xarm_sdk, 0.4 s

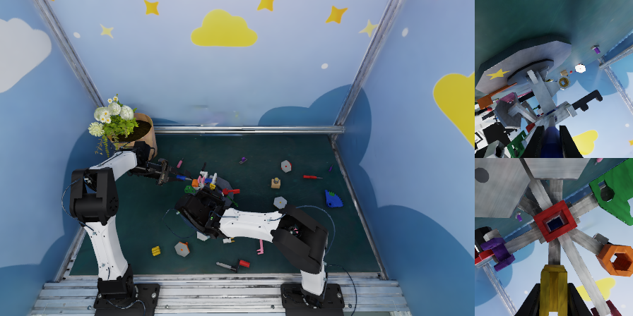R 324 39 179, 94 -3 -34, 21 84 50, 22. L 410 176 113, 7 -86 -51, 88 -19 44, 17. Camera -122 -54 889, 63 0 -77, 0 -100 0
right.set_servo_cartesian([323.7, 38.5, 179.0, 124.2, 53.0, 116.5])
right.set_gripper_position(201)
left.set_servo_cartesian([409.7, 176.4, 112.7, 139.4, 47.6, 45.5])
left.set_gripper_position(151)

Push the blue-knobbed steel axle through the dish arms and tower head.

right.set_servo_cartesian([323.7, 38.5, 178.9, 124.2, 53.0, 116.5])
right.set_gripper_position(0)
left.set_servo_cartesian([408.9, 164.4, 116.1, 129.9, 43.1, 38.8])
left.set_gripper_position(0)
